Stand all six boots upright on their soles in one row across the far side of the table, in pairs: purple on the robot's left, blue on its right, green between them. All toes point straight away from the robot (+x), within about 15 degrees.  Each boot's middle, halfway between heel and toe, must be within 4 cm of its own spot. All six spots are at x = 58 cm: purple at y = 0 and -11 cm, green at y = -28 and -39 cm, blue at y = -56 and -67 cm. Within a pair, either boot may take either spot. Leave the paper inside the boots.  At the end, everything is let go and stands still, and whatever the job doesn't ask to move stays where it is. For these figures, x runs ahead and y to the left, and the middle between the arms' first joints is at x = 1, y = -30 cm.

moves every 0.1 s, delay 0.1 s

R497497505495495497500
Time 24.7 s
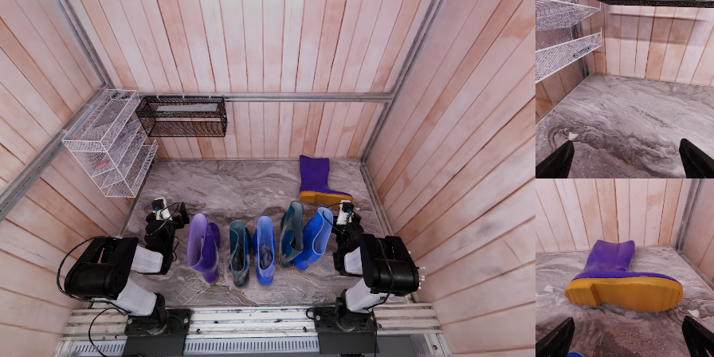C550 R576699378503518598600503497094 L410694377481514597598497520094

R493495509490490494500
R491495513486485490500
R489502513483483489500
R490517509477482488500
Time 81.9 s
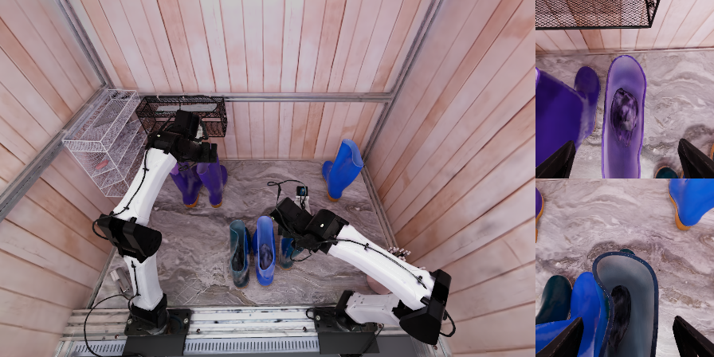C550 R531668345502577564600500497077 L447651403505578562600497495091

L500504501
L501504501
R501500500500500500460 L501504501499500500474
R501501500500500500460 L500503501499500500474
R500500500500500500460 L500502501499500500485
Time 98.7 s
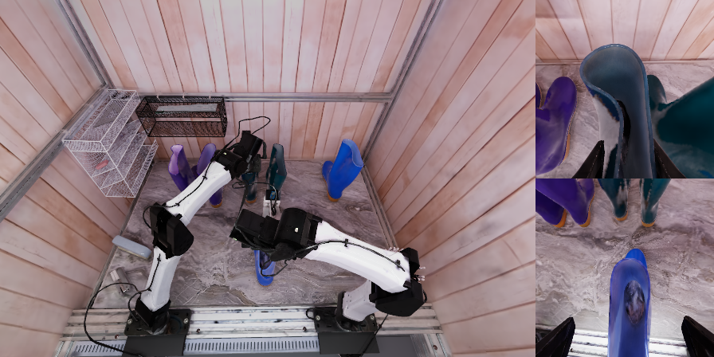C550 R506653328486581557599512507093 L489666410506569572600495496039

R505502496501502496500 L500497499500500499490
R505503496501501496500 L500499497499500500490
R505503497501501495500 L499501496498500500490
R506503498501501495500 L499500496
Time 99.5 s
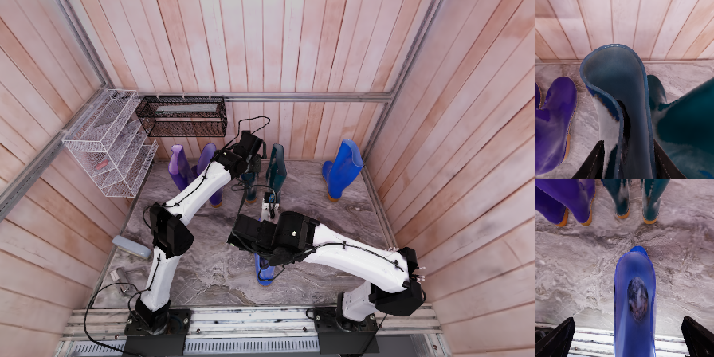C550 R504654326485581557599514506093 L489666410506569572600495496039

R508503500501500494500 L499500496
R506502500501500495500 L500500496
R504502500501500496500 L500500496
R503501500 L500500497
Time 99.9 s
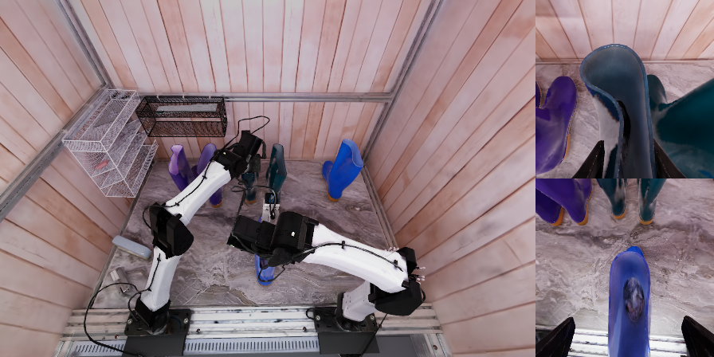C550 R506654326489581557599510506093 L488666410506570571600495496039

hold
hold
hold
hold
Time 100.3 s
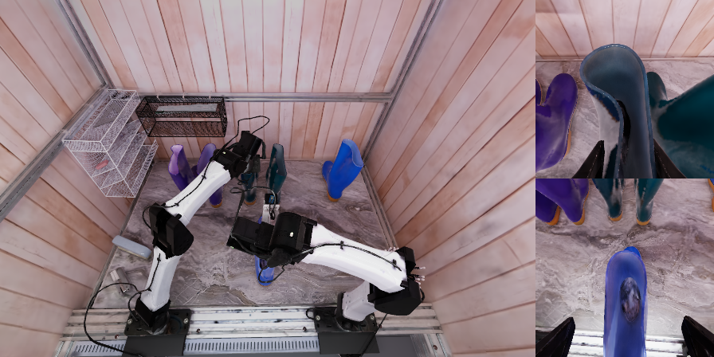C550 R507654326490581558600508506093 L488667409506571571600495496039

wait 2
L500499501501500500535
L500499501501500500535
L501499501501500500531
L501498503
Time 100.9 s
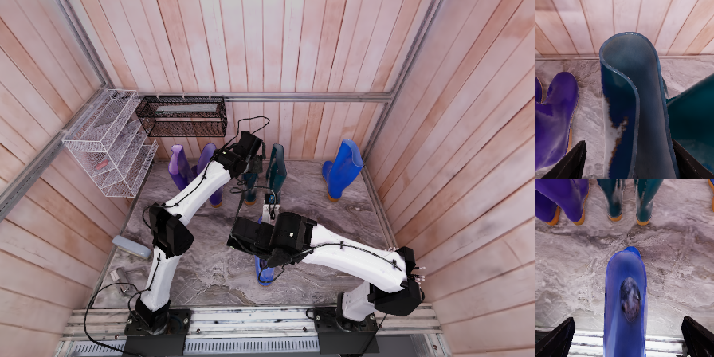C550 R507654326490581558600508506093 L488667409506571570600496496072

L501497503
L501497503
L502497503
R499505502 L500485496
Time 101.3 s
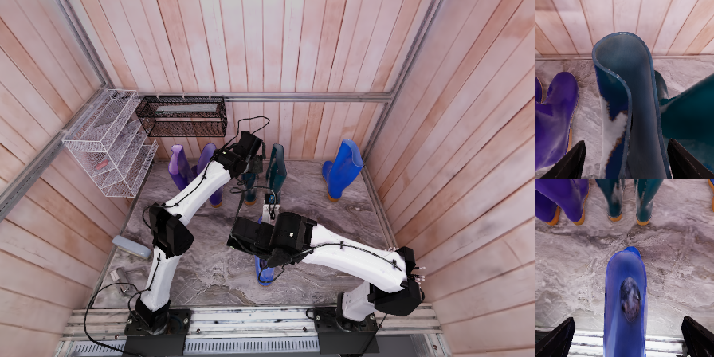C550 R507654326490581558600508506093 L488667409506571570600495496073

R499511503499501499500 L498473488
R500514504 L496465483
R500516505499501498500 L490460477501502500500
R500517506499501497500 L486462471500503502500
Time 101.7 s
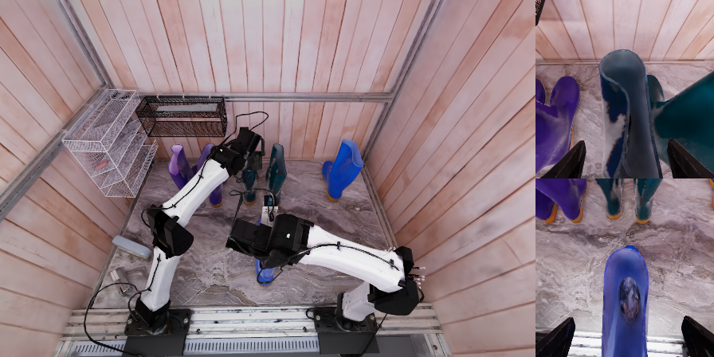C550 R506657326492582557600506506093 L488660408507569572600494496073

R500516506 L484466469499504503500
R500517507499501497500 L482467463500507503500
R499518506499500497500 L481471460500509503500
R499517506499500497500 L482477459500511503500
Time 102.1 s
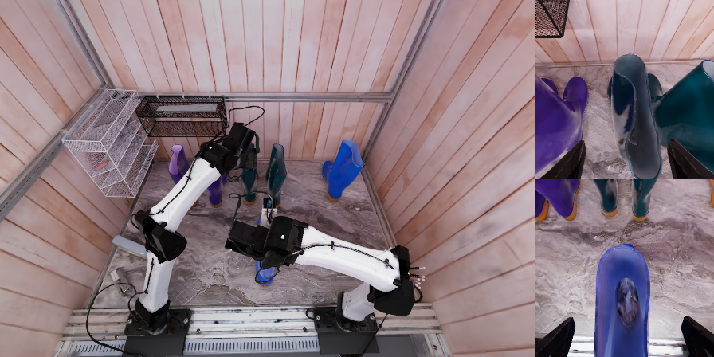C550 R507662328495582557600504504093 L482651398507570571600497492073

R499513505 L491481472501509501500
R499511505499500498500 L494488478502509500500
R500511505499500498500 L496494482501508500500
R500512504498500497500 L495498481500508501500
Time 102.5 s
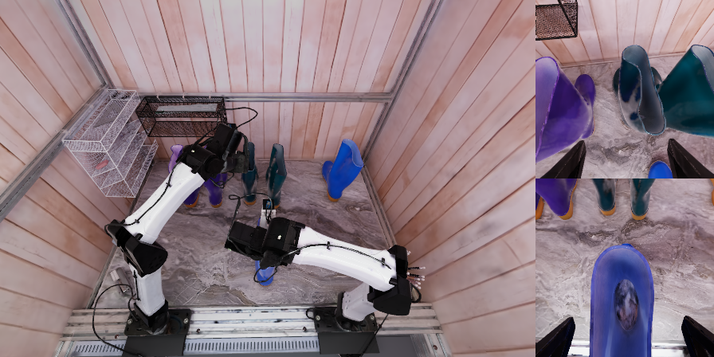C550 R506665329496582557600503503093 L478646391511569571599499486073

R500512504498500497500 L496491483502507500500
R500510503498499497500 L497489485502507499500
R500510502498499497500 L497490487502506499500
R501509502498499497500 L498491489502506498500
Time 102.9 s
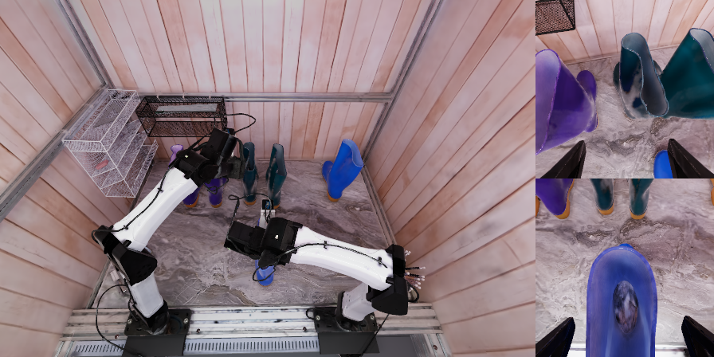C550 R506667329497582557600502503093 L476646387513569571598501481073

R501510502498499497500 L498494489501505499500
R501510502498499497500 L498494488501505499500
R501509502 L499493490501504499500
R500508502 L499494492501503499500
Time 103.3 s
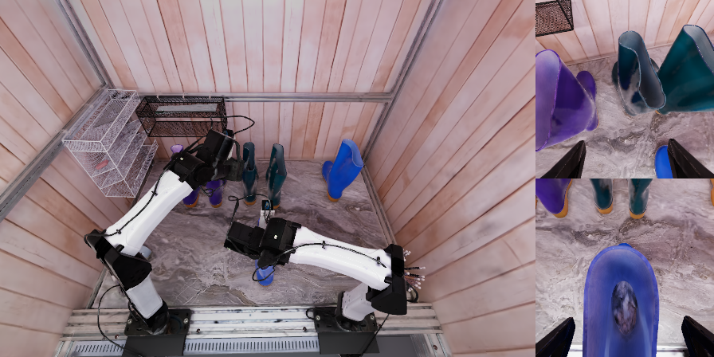C550 R506668330498583556600501503093 L475645384516569571597502477073

R501507501 L500495494501503498500
R501507501 L500496495501502498500
R501507501 L500496495
R501506501 L501494496
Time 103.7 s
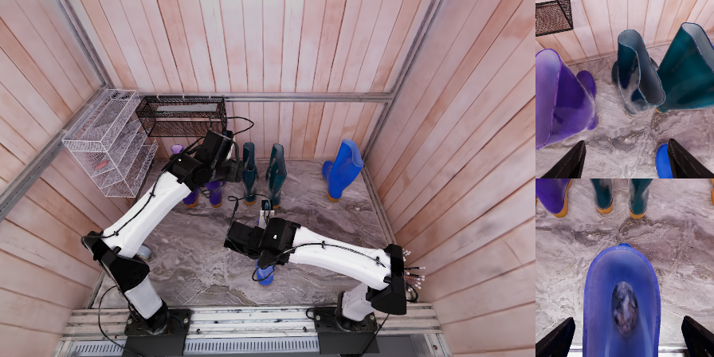C550 R506668330498583556600500503093 L475645383516569571597502476073

R501505500 L500494497
R500504499 L500497498
R499502499
L501502499
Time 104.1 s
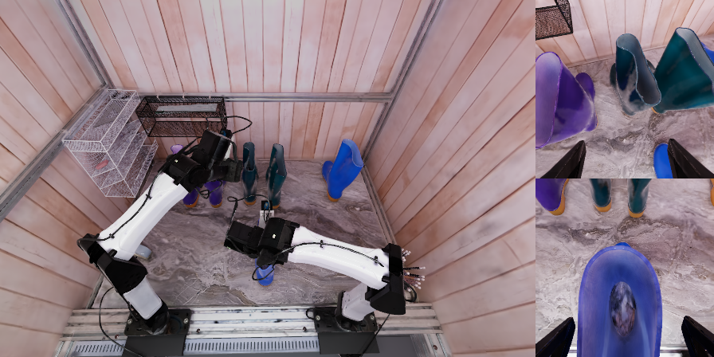C550 R507669330499583556600499504093 L475643382518568571597500475073

L500502500
hold
hold
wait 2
R500499500501501501460
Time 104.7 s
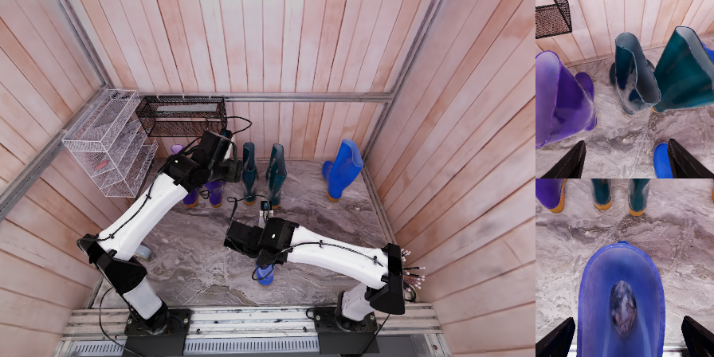C550 R507670330499584555600498504093 L475644382519568571597500475073

R500499500501501501460
R500499500500501501460
R501499500500500500460
R502499500500500500460
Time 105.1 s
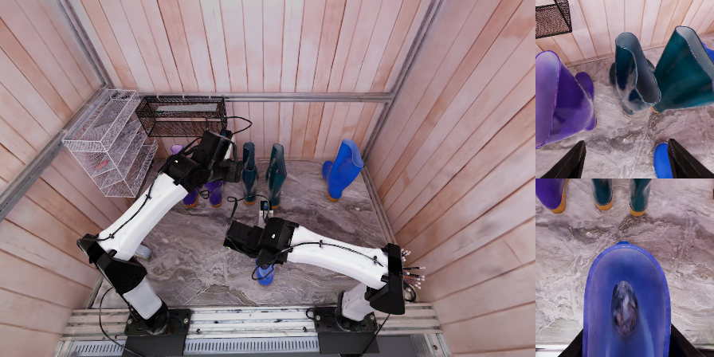C550 R506670330499583555600499504051 L475644382518568571597500475073

R502499500500500500460
R501500500500500500460
R499488505505501504490
R496476511510503508490
R503462514510503508490
R511448518509503508490
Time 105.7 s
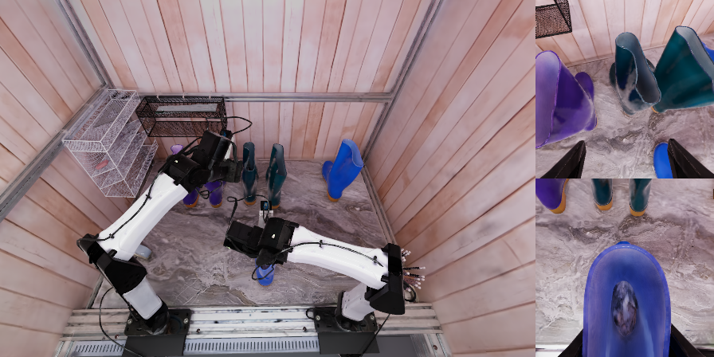C550 R506669330499583555600499504051 L475644382518568571597500475073

R524436526509504507490
R535433532509504506490
R540443533509502504490
R542453530508500503490
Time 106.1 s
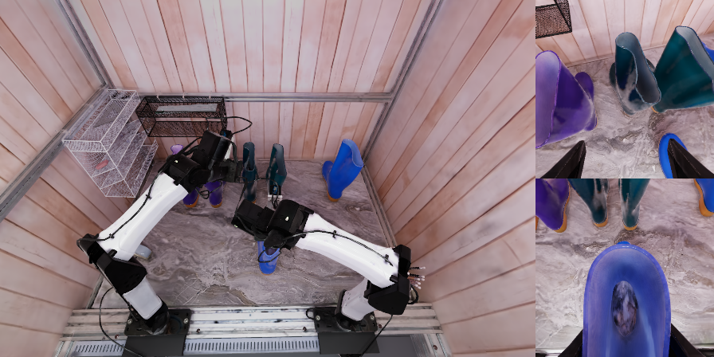C550 R514656339500582557600502497051 L475644382518568571597500475073

R538458527508498503490
R532461529508497504490
R527461532510496505490
R524461536511496506490
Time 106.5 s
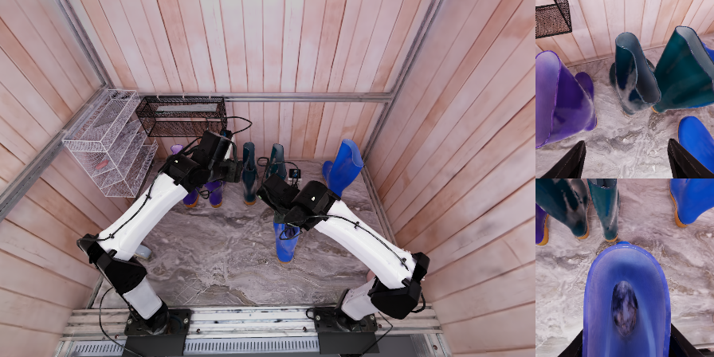C550 R528652347505584554600498494051 L475644382518568571597500475073

R513464527512495507490
R509463531513495508490
R508464537514495508490
R511463545515495509490
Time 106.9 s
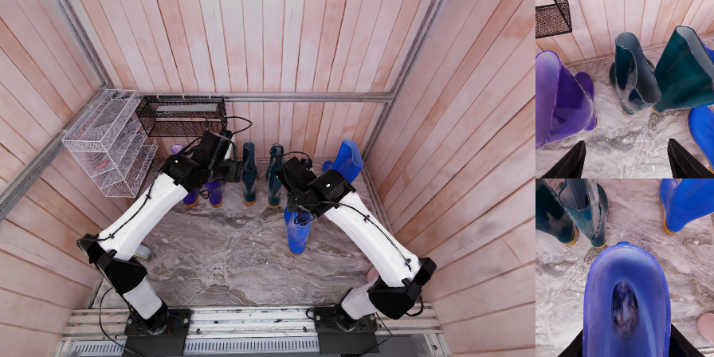C550 R535651354505585553600497495051 L475644382518568571597500475073

R506465540516496508490
R502467543516495506490
R499468547515494506490
R502466554516494507490
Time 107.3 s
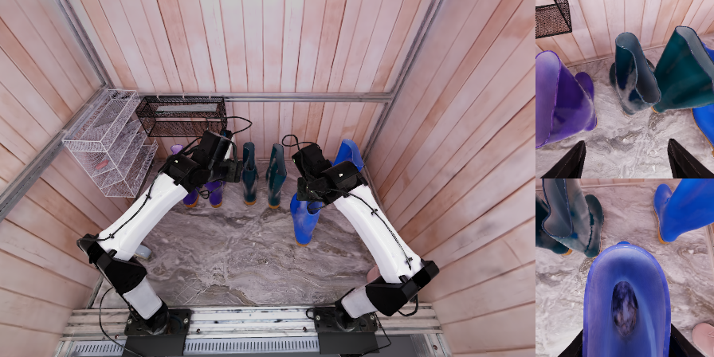C550 R541649363504585553600498496051 L475644382518568571597500475073

R500466547517496507490
R500463547518495506490
R499461550518495506490
R500461557519495507490
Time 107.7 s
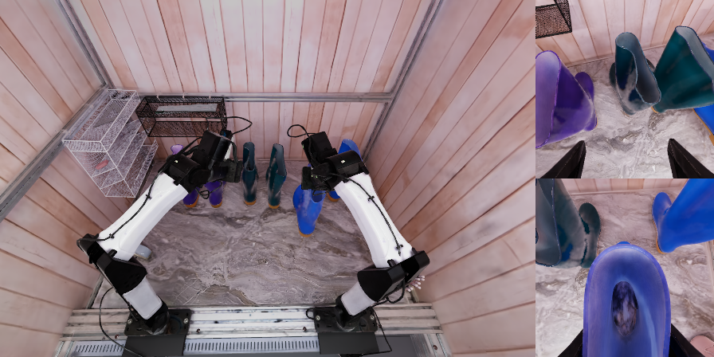C550 R545649373503584554600499497051 L475644382518568571597500475073

R499463547518496506490
R500464548519496505490
R499462550519495505490
R500460556520495506490
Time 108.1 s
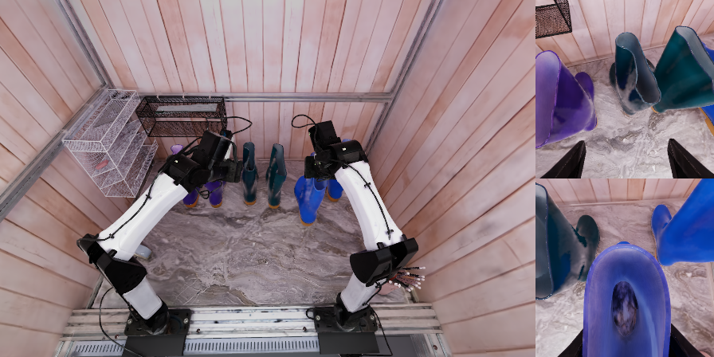C550 R548649383502584555600499498051 L475644382518568571597500475073

R502462561521495506490
R503463562522495505490
R501463558523495505490
R500464558524494505490
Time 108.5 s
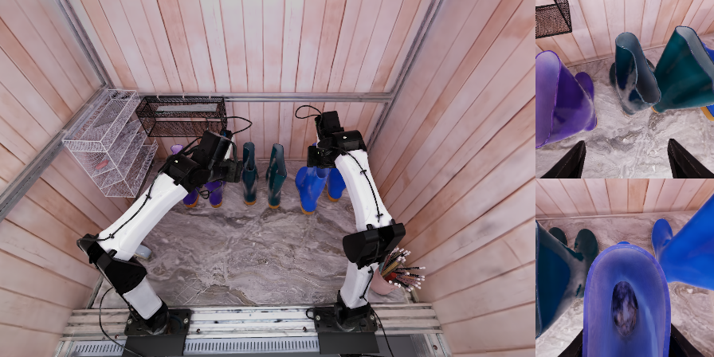C550 R552651398500583556600500499051 L475644382518568571597500475073

R500464560525494505490
R499461553525495505490
R499464554525495504490
R498467553525495504490
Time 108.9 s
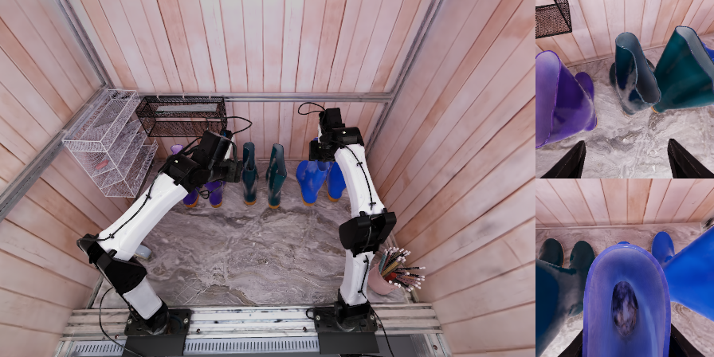C550 R554655408499581558600501501051 L475644382518568571597500475073

R497471549523495504490
R496475546522496504490
R494480538519496503490
R493485533517497503490
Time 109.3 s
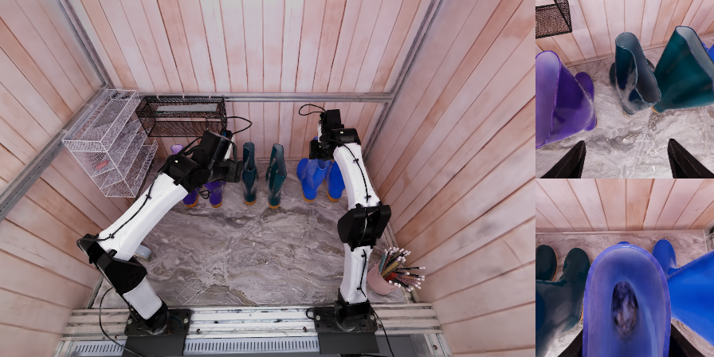C550 R556660416498580559600501503051 L475644382518568571597500475073

R492493529513497503490
R492497528511497503490
R493495528511497503490
R493484526513498503490
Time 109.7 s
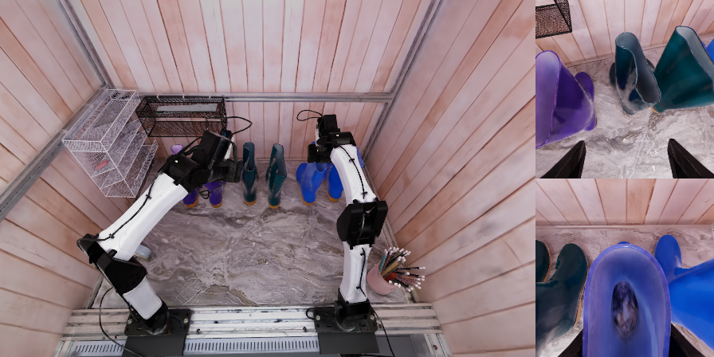C550 R556669418498583556600500503051 L475644382518568571597500475073

R495480520512498503490
R496484516510498502490
R497487513508498501490
R498489511507499501490
R498491509505499501490
R498493506504499501490
R499495504503499500490
R499497502502499500490
R499498501501499500490
R500498501
R500497501
R499497501
R499498501
R500497501
R500498501
R500498502
R500498501
R500498501
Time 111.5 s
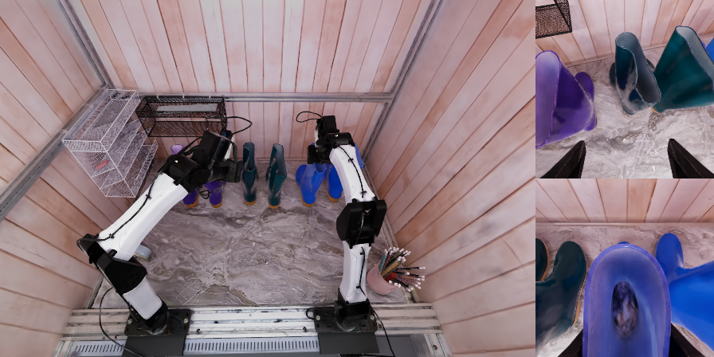C550 R556670418498583555600500504051 L475644382518568571597500475073

R500498501
R500498501
R500498502
R500498501
R500498501501500500540
R500498502501500500540
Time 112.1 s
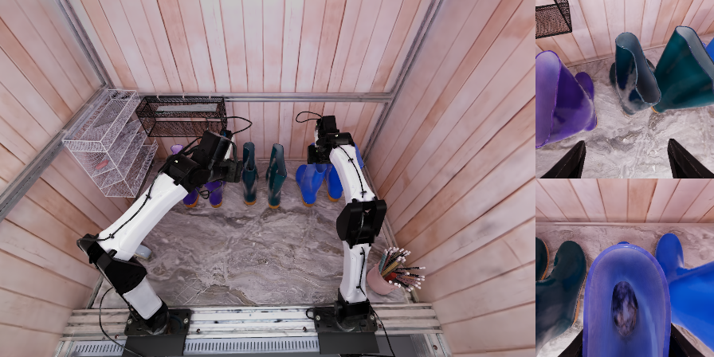C550 R556670418498583555600500505054 L475644382518568571597500475073

R500498501501500500537
R499498501501500500506
R498498501
R498499500
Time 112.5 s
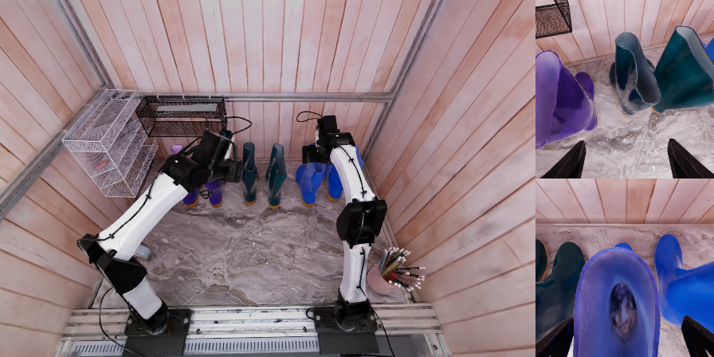C550 R556669418498583556600500504093 L475644382518568571597500475073

R498499500
hold
R499485495501500500500
R499471491503500501500
R498454485504500501500
R496444479505500501500
R495447464
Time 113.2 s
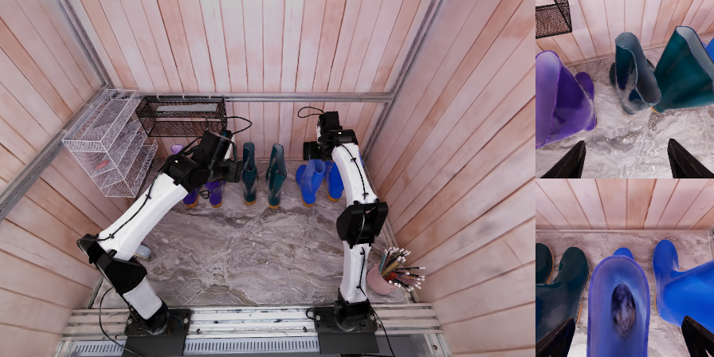C550 R556658417497579561600500504093 L475644382518568571597500475073

R494459451498500500500
R497480448494500499500
R501492456493501499500
R504504466493502499500
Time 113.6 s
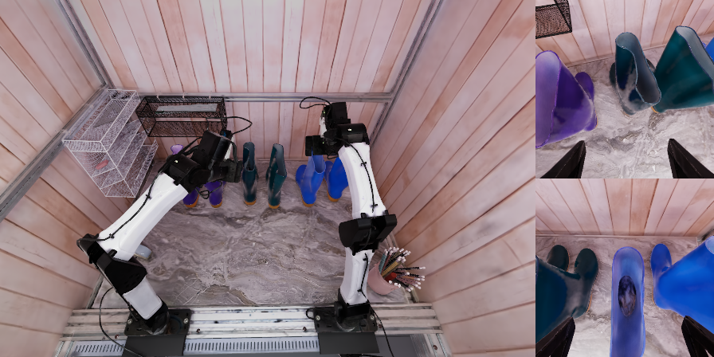C550 R555646404496578562600500506093 L475644382518568571597500475073

R504508476494502500500
R502509482495502500500
R502504485497502500500
R502499487
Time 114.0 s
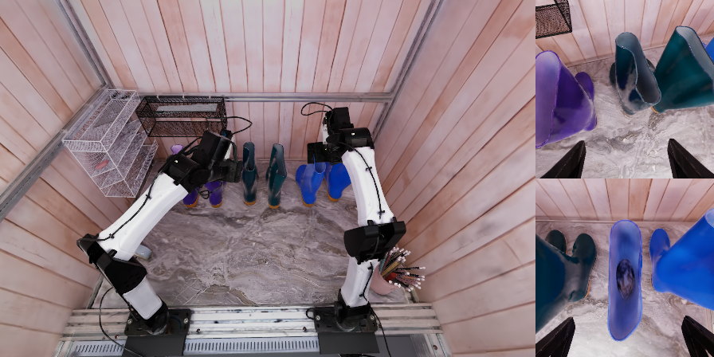C550 R556649399497582557600500506093 L475644382518568571597500475073

R502497487499501500500
R502497488
R502498489
R501500491
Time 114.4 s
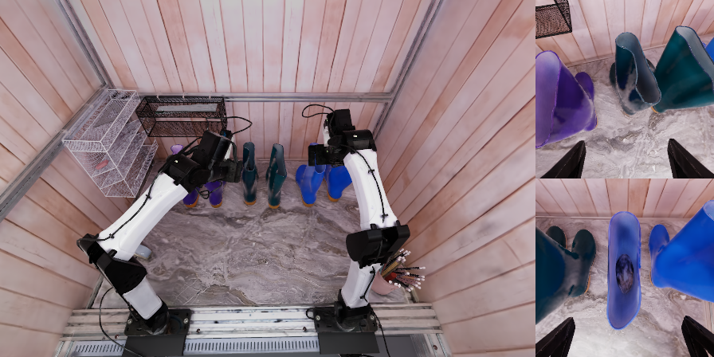C550 R557649396497582557600500506093 L475644382518568571597500475073

R501499495
R500499497
R500499498
R500498498
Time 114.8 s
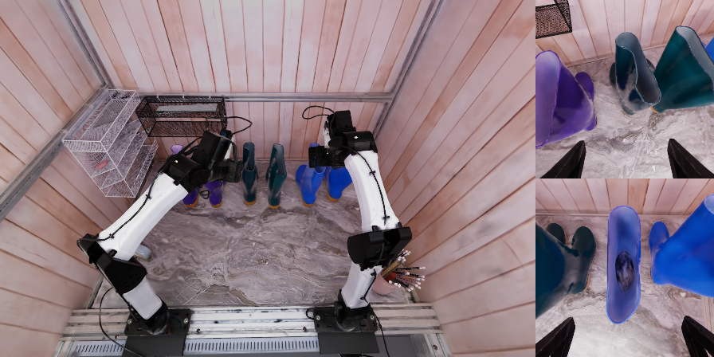C550 R557649394497583556600500506093 L475644382518568571597500475073

R500497498
R500498498
R500498498
hold
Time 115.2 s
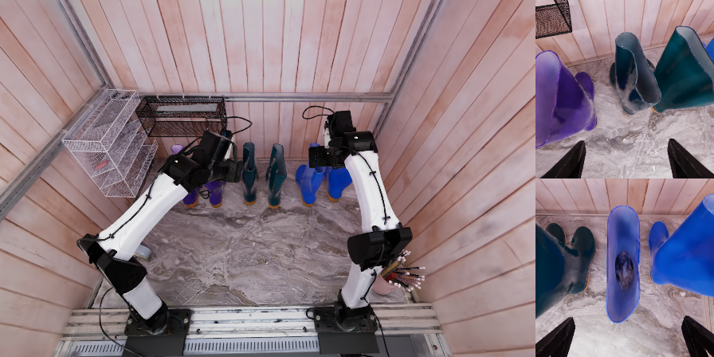C550 R557649394497583556600500505093 L475644382518568571597500475073

hold
hold
hold
hold
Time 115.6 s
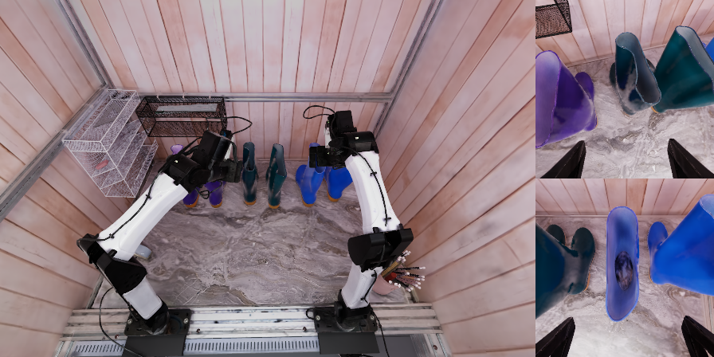C550 R557648394498582557600500504093 L475644382518568571597500475073

hold
hold
hold
hold
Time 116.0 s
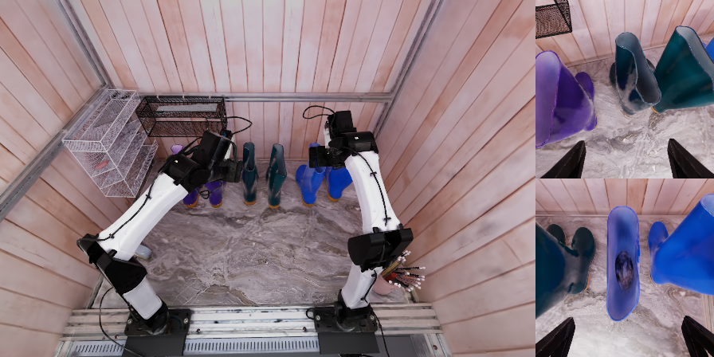C550 R557648394498582557600500504093 L475644382518568571597500475073

hold
hold
hold
hold
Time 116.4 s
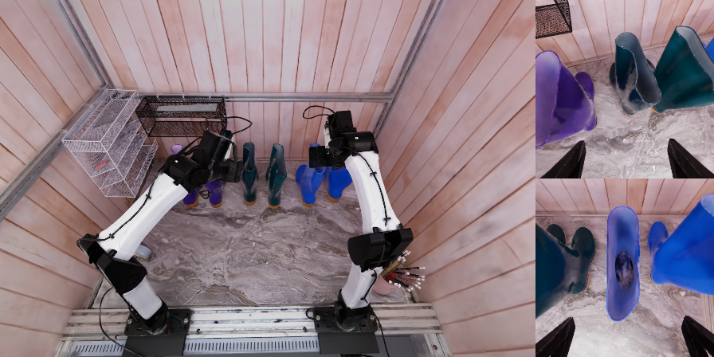C550 R557648394498582557600500504093 L475644382518568571597500475073

hold
hold
hold
hold
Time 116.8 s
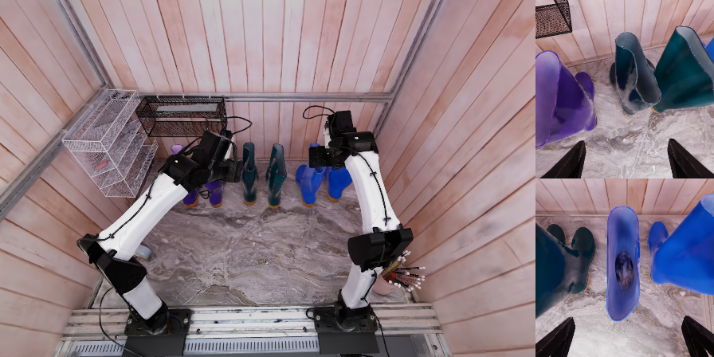C550 R557648394498582557600500505093 L475644382518568571597500475073

done
